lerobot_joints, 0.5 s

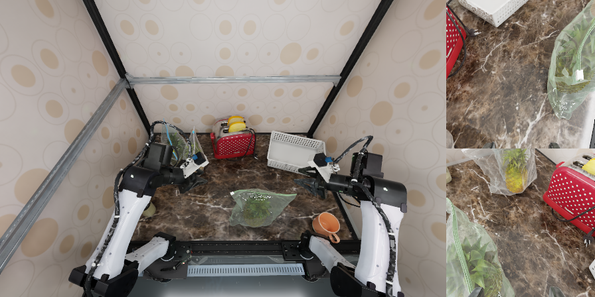R joints -16 55 82 -85 -55 -57, 180 -217 361, 50 72 -49, 84 -55 5, 45. L joints -17 61 80 -70 36 39, 196 140 333, 31 -71 -63, -93 -37 -5, 36. Camera -126 65 886, 64 -1 -77, -1 -100 0
{"right_j1.pos": -15.7, "right_j2.pos": 55.0, "right_j3.pos": 81.7, "right_j4.pos": -85.4, "right_j5.pos": -54.9, "right_j6.pos": -57.4, "right_grip.pos": 49, "left_j1.pos": -16.6, "left_j2.pos": 61.1, "left_j3.pos": 80.4, "left_j4.pos": -70.2, "left_j5.pos": 35.9, "left_j6.pos": 39.2, "left_grip.pos": 38}

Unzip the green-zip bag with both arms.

{"right_j1.pos": -16.0, "right_j2.pos": 55.0, "right_j3.pos": 81.6, "right_j4.pos": -88.1, "right_j5.pos": -57.5, "right_j6.pos": -58.7, "right_grip.pos": 49, "left_j1.pos": -28.1, "left_j2.pos": 69.6, "left_j3.pos": 87.8, "left_j4.pos": -75.5, "left_j5.pos": 38.9, "left_j6.pos": 46.3, "left_grip.pos": 37}
